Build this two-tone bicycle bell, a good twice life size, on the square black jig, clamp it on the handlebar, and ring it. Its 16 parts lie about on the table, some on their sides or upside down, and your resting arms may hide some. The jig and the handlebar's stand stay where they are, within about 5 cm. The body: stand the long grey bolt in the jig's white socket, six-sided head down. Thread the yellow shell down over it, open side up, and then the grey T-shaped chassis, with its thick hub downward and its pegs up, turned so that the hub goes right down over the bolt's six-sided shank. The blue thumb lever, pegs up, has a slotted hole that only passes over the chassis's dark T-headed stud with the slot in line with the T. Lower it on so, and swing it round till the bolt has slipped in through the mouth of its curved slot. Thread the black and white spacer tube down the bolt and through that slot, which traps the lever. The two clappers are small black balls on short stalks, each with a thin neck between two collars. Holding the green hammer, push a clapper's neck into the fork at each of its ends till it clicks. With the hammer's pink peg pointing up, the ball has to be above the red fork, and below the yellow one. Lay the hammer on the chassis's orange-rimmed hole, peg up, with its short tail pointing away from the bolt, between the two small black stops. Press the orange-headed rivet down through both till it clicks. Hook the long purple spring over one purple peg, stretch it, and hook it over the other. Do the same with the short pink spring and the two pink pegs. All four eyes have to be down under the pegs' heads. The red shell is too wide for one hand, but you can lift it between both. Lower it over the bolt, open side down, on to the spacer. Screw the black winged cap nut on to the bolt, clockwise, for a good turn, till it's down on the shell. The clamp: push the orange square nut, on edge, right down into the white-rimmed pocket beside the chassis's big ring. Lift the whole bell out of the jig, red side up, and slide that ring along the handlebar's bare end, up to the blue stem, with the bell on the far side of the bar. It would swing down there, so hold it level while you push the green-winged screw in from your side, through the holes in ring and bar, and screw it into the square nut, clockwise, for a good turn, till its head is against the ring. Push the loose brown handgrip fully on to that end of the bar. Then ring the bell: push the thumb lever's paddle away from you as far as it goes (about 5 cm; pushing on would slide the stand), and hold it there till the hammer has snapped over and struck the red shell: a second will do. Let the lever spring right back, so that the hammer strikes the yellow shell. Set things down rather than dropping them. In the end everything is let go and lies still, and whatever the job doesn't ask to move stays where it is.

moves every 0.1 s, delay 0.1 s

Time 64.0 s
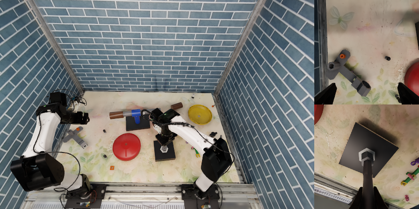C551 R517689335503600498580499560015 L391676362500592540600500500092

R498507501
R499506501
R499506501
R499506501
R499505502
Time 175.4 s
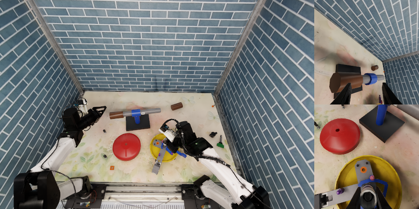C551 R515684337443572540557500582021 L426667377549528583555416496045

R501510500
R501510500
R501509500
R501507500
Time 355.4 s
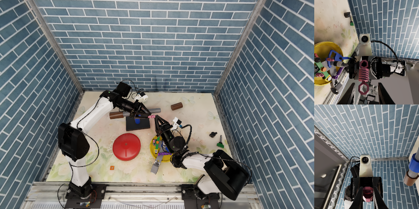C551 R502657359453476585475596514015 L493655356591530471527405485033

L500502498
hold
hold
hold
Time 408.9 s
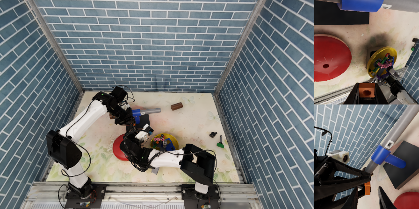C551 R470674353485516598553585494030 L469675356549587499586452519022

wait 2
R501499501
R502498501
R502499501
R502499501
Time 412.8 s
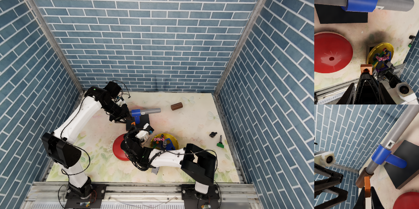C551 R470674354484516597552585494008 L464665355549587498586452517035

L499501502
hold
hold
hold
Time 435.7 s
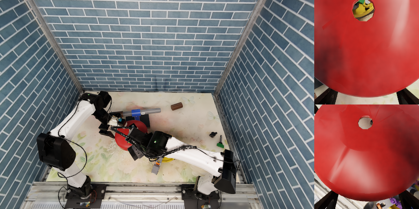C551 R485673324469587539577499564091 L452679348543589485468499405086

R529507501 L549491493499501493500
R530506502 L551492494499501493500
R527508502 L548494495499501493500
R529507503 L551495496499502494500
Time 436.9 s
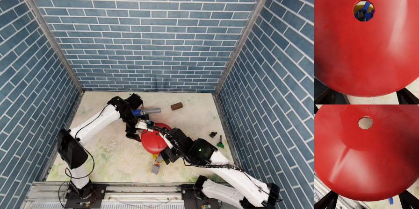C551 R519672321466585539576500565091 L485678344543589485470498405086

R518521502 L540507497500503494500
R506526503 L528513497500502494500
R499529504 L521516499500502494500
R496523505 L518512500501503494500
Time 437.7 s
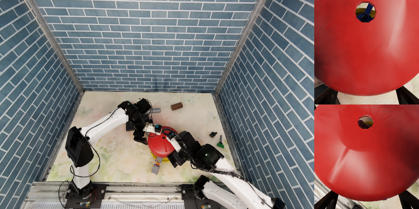C551 R527681319468587538575499566091 L493685342542589483471495404086

R495515506 L518505502503504492500
R494515506 L518505502503504492500
R495515506 L518504502503504492500
R495512506 L518502502503504492500
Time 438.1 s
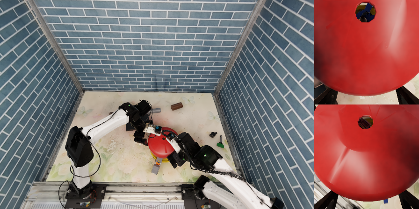C551 R527684320468587538575499566091 L493688343542589483471495404086

R495509506 L518499502503504492500
R494507506 L518497501503504492500
R494507506 L517497501503504492500
R494507506 L517497500503504492500
R495507506 L517497500503504492500
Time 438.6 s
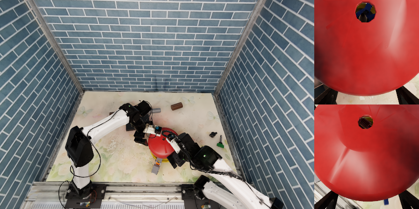C551 R527684320468587538575499566091 L493689343542589483471495404086

R495507506 L517496500503504492500
R495507505 L517495500503504492500
R494507505 L517495500503504492500
R494507505 L517495500503504492500
R496510506 L518498501503504492500
R498513506 L520501501503504492500
R499516506 L521503501503504492500
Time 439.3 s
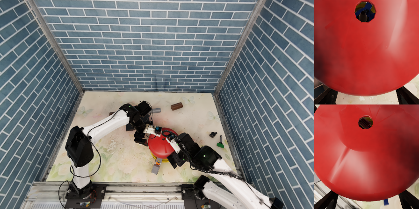C551 R527685320468586539575499566091 L493690343542589483471496404086

R500517506 L522505501502504493500
R498514506 L521504501502504493500
R498513506 L521506501502504493500
R498513506 L521508501501504494500
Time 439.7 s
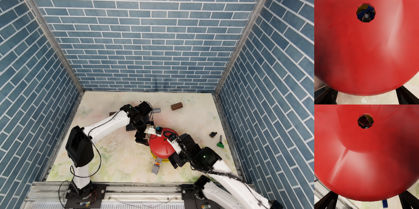C551 R529688320468587539576499565091 L494691343543589485471497404086

R498513506 L520509500501504494500
R497513505 L519510499501504494500
R495513505 L518511499501504494500
R495512505 L517510499501504494500
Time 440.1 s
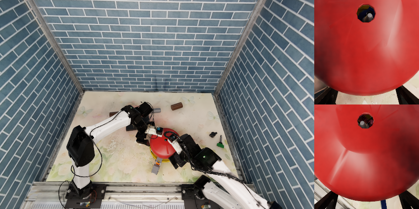C551 R530690320469587538576498565091 L495693344544589485471498404086

R495509505 L517507500501504494500
R495507505 L517505500501504494500
R495506505 L517504499501504494500
R495506505 L517504499501504494500
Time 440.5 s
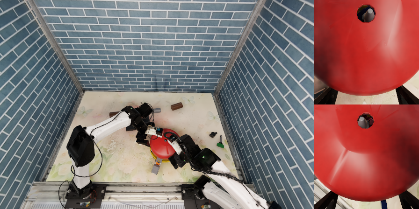C551 R530691321469587539576498565091 L496694344544589485471498404086

R495506505 L517504499501504495500
R494506505 L516504498501504495500
R494506504 L516504498501504495500
R494506505 L516504499501504495500
R493508503 L515506497501504495500
R493510501 L514508495501504494500
R493513502 L515511495501504494500
R493516502 L515511496501504494500
R493517502 L514507496501504495500
R494520502 L514508496501504495500
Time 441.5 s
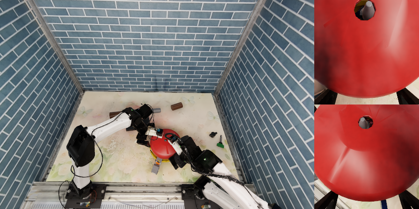C551 R530691321468585541576498565091 L496696344544588485471499404086

R493521501 L514512495500504495500
R493521501 L514512495500504495500
R494519500 L514511494499505495500
R494517500497501501500 L514508493499505495500
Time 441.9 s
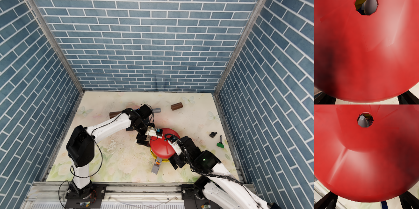C551 R530692321468585542576497564091 L496697344544589487472500404086

R494517499497501501500 L514508493499505495500
R494517499497501501500 L514508493499505495500
R494517499497501501500 L514508493499505495500
R494517499497501501500 L514508493499505495500
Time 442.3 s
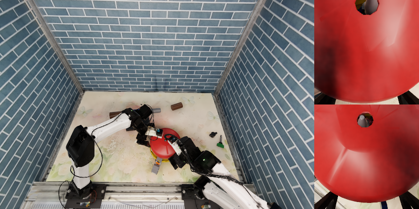C551 R530692321468585543577496564091 L496697345545589487472500404086

R494516499497501501500 L514508493499505495500
R494516499496501501500 L514508493499505495500
R494513499496501502500 L514504493499505495500
R494509499496501502500 L514500493499505495500
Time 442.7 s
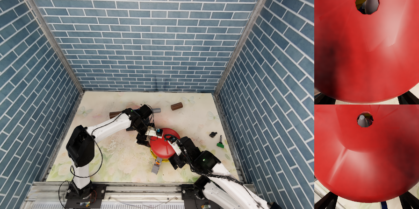C551 R530692321468585543577496564091 L496697345545589487472500404086

R494505499496501502500 L514496493499505495500
R494502499496500502500 L514493493499505495500
R494499497496501501500 L514490491499505495500
R495497496497501501500 L515488490499505495500
R495497497 L516488492500505494500
R496498499 L518488495502505493500
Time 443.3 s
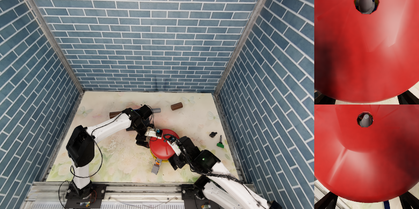C551 R529692320468586540576498565091 L494697343542589484472496404086

R496500501 L519489498503505492500
R496500502500502502500 L519489499503505491500
R496500502500502502500 L519489499503505491500
R496500502 L519489499503505491500
R496500502 L519489499503505491500
R496501502 L519489499503505491500
R497503504 L520491501503505491500
R498505506 L521493503503505491500
R498508506 L521496502503505491500
R497510505 L521499503503505491500
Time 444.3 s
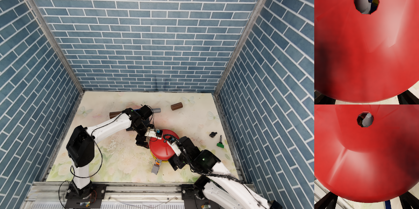C551 R529692319468586539575498566091 L494697342542589484472495404086

R497513505 L521502502503505492500
R496516504 L520505501502505492500
R496514505 L519506500502505492500
R496515504 L518509499501505493500
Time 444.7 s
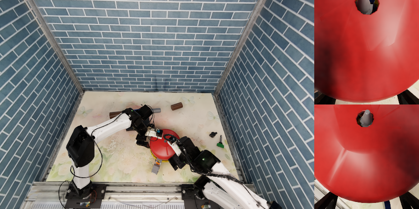C551 R530693320468586540576498565091 L495697343542589485472497404086

R496518503 L517511498501505493500
R496518503 L517511497500505493500
R496516502 L517510496500505494500
R495513501 L517507496500505494500
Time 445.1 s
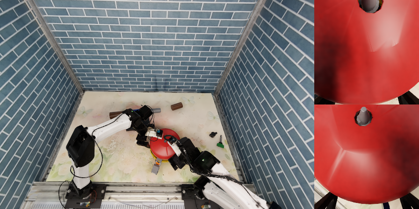C551 R530695320468585541576497565091 L495698343543589486472498404086

R495510502 L518504497500505493500
R495509502 L517503497500505493500
R496509502 L517503497500505493500
R496509502 L517503496500505494500
R496509502 L516504496500505494500
R495509502 L516503496500505494500
R496511503 L517506498500505494500
R496514504 L518508499500505494500
R496516504 L518511499500505493500
R496517504 L518512499501505493500
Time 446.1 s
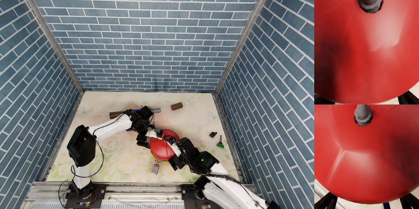C551 R530696320468586540576498565091 L495700343543589485472497404086

R496514503 L517509498501505493500
R496514504 L517509498501505493500
R496516503 L517512497500505493500
R496516503 L517512497500506493500
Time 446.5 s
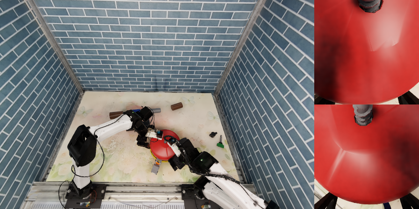C551 R530698321468586540576498565091 L495701344543589486472498404086

R496515502 L517511496500506494500
R496513502 L517509496500506494500
R496513501 L517509496500506494500
R496513501 L517509496500506494500
R496513501 L517509496500506494500
R496512502 L517509496500506494500
R496512502 L517509496500506494500
R499509499 L513508497500505495500
R501506497499501501500 L508506499500504496500
R503504495 L505505500500503497500
R504504494499500500500 L503504501501502497500
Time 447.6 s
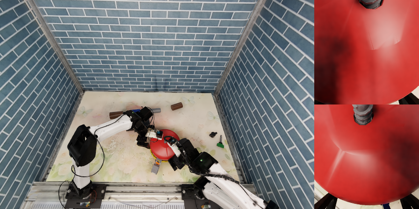C551 R530698321467585541576498565091 L495702344543589485472498404086

R505504493 L502502502501502497500
R505507493497501498500 L500500504502501498500
R506509493496501497500 L499497506502501498500
R506510494496502497500 L497496508503500498500
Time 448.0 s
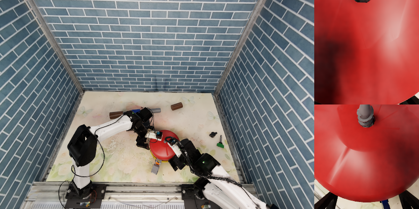C551 R529696321465583543575497566091 L494703342542590484472495404086

R506510494496502497500 L498496509503500498500
R506510494495502497500 L498496509504500498500
R507510494495503497500 L499496510504500497500
R506510494496503497500 L500496510504500497500
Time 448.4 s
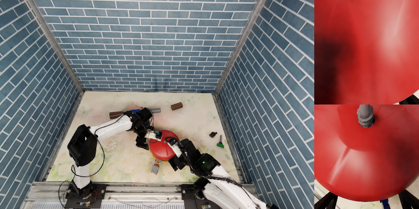C551 R529696321465583543575497566091 L494703342541590483473494404086

R506509494496502497500 L500496510505500497500
R506509495496502497500 L500496511505500497500
R505508495497501497500 L500496510505500497500
R504507495497500498500 L502496509504500497500
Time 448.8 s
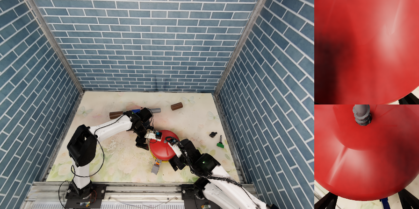C551 R530697320466584543576498565091 L494703342541589483472494404086

R503506496498500498500 L501497508504500498500
R502506495 L501498508503500499500
R502505496 L501499506
R501503496 L500500505
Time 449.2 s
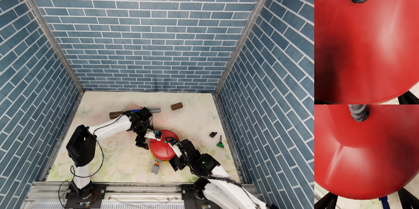C551 R531698320468585542577497564091 L494702342543589484471497404086

R500501498 L500500504
L500500504
L500500503
L500500503
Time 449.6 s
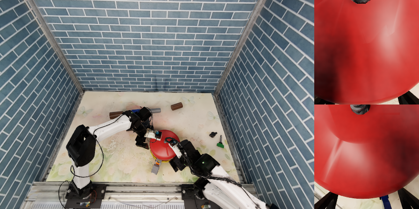C551 R531699319468585542577497564091 L494702343543589484471497404086

L500500503
L500501502
L499502501
L498503500
L499503500
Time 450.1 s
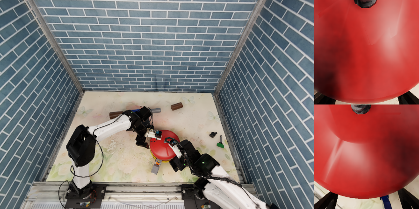C551 R531699319468585541577497564091 L494701344543589486471499404086

L499503499
L499502499
L499502499
L500502499
L500502500
R502485499 L496488501
R504471497499501500500 L492475502500499500500
R506461503498506501500 L480470504500494500500
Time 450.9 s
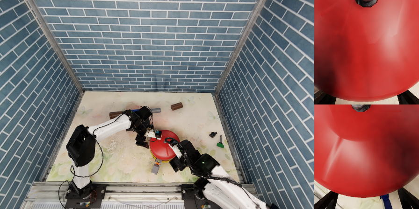C551 R532697318469586540577497564091 L494699345543589486472498404086

R508458511497511501500 L467472503500490500500
R510468512494514500500 L461474501500488501500
R511477513492516499494 L457478500500486501500
R511480513492516500494 L457483499499485502500
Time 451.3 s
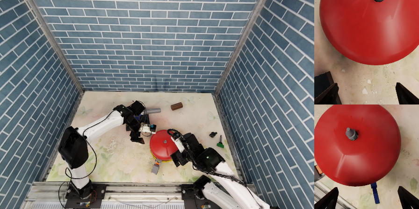C551 R533685323473587542583499556089 L483690348545589492483500402086

R511478515493517501500 L455488499498484502500
R508483511495513502500 L468492498498488502500
R508485511495513502500 L468491498499488501500
R509488512494515502500 L466491499499487501500
